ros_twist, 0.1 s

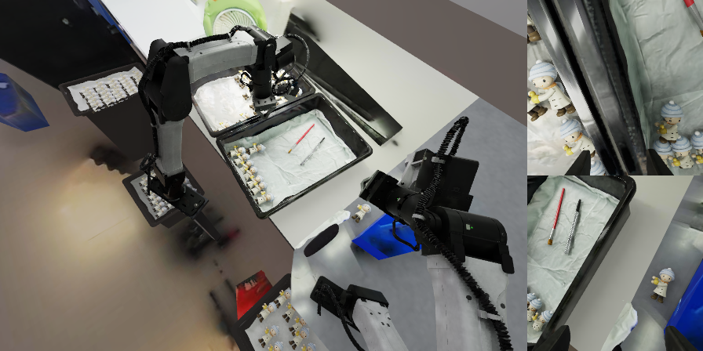R 237 -207 226, 51 30 -81, 10 -95 -29, 70. L 368 199 133, 6 -1 -100, -69 -72 -3, 41. Camera -84 -90 721, 38 24 -90, 54 -84 0

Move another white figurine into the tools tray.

right_twist: {linear: {x: 0.000, y: 0.000, z: 0.000}, angular: {x: 0.00, y: 0.00, z: 0.00}}
right_gripper: {position: 0.070}
left_twist: {linear: {x: -0.105, y: -0.087, z: -0.048}, angular: {x: 0.07, y: 0.01, z: -0.14}}
left_gripper: {position: 0.042}
